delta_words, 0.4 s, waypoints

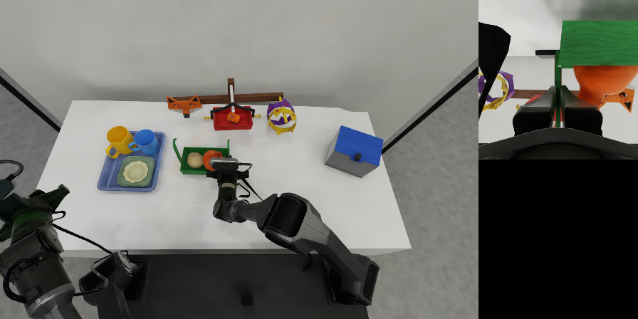R -23 751 385, 2 34 94, -100 0 2, 6. L -464 527 166, -63 53 57, -68 -1 -74, 21. Camera 859, 2 89 46, 100 -2 0

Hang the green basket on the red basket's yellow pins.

R right 33 up 20 away 28 tipaway 1 ccw 2 tipleft 1 close 6 L right 0 close 1
